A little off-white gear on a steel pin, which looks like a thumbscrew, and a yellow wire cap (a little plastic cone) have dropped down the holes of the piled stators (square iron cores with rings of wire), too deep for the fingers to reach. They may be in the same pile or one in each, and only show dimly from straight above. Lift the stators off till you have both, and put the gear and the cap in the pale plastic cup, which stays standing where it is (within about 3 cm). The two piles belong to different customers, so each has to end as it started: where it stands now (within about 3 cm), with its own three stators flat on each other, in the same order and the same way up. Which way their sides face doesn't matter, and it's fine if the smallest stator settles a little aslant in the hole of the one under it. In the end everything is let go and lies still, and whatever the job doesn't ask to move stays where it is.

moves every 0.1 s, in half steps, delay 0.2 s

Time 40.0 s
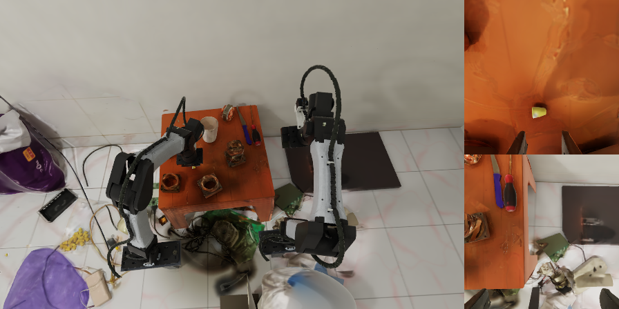C561 R550677359494588548599501510093 L455733362500600510600500505031

L498492502
L498492502
L498492500
L498492500
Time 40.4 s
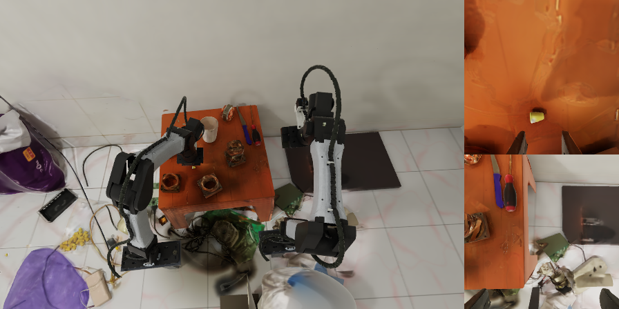C561 R550677359494588548599501510093 L455733362500599511600500502031

L498494500
L498494500
L498494500
L498494500
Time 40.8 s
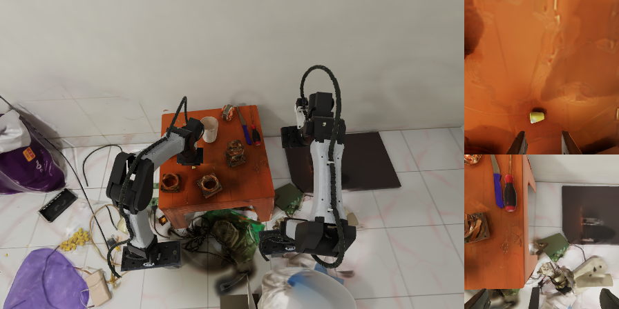C561 R550677359494588548599501510093 L455733362500599511600500502031

L498494500
L500494500
L500494500
L496498496496482500500
L492502490490466500500
L490506492488456499500
L490508498488450499500
L496510502492462498500
L500516502492476498500
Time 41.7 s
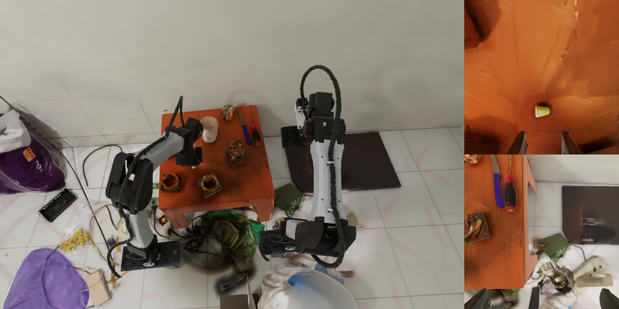C561 R550677359494588548599501510093 L453732362499600508598500517031

L504520500492488500500
L504520504494492500500
L506536506496494500500
L506552508
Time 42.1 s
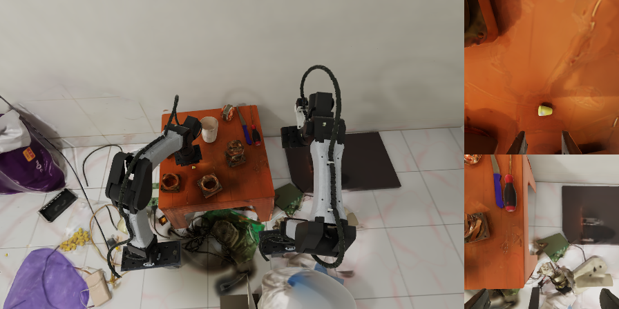C561 R550677359494588548599501510093 L453732362499600508597499526031

L506560504
L502566496492498500500
L502552494492498500500
L502538496494498500500
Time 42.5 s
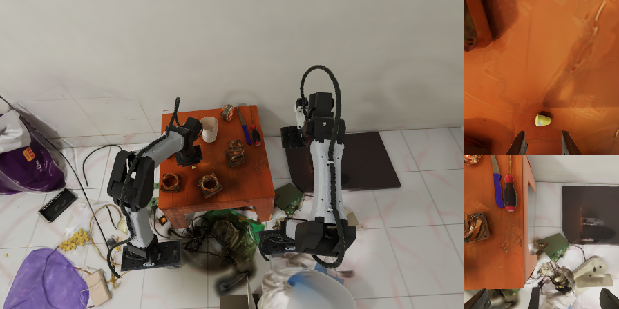C561 R550677359494588548599501510093 L453736362498600508596499527031

L504528498
L502528496494498500500
L502526496494498500500
L502526494494498500500
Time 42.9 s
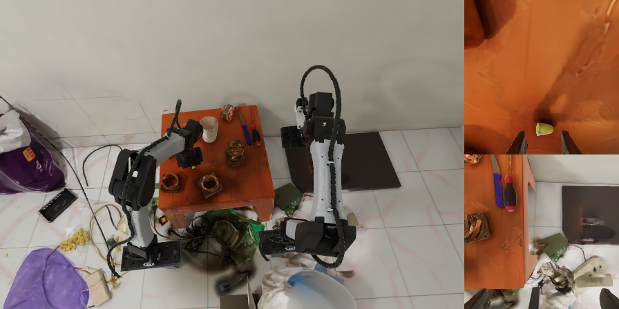C561 R550677359494588548599501510093 L453737363499600508596499527031

L502524494494498500500
L502516496
L502508498498498500469
L504502500500500498469
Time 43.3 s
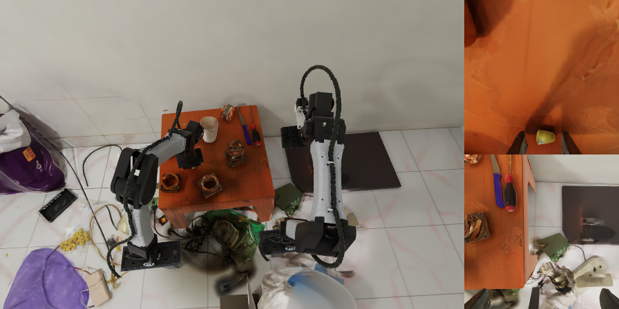C561 R550677359494588548599501510093 L453740362498600505596501527031

L502500494498500500488
L500500490496500500488
L499474488494500500488
L497446486492500502490
L508400510498506502490
L522362539508510502490
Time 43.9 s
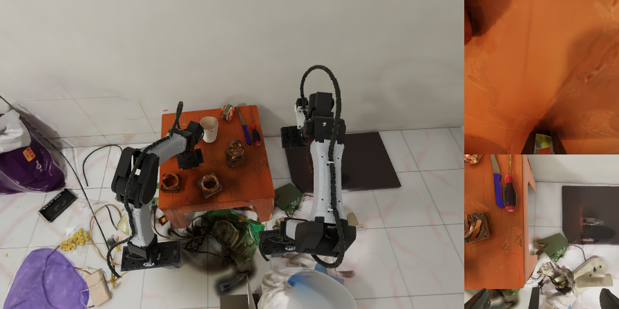C561 R550677359494588548599501510093 L453740361497600503596502528013

L535346562516516503490
L537350568518522505490
L539376564512524509490
L537404558507524514490
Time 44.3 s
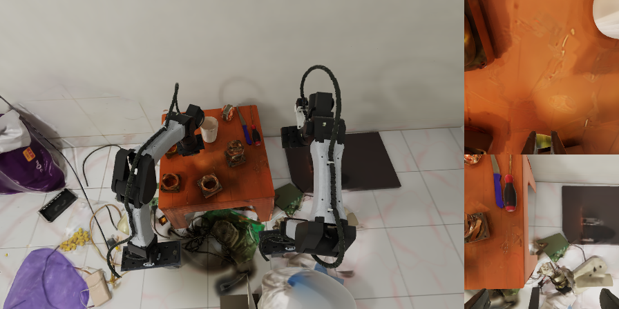C561 R550677359494588548599501510093 L458717374500599514597496525013

L533444558513524513490
L531466559521526513490
L531490561525526513490
L540496578529528511490
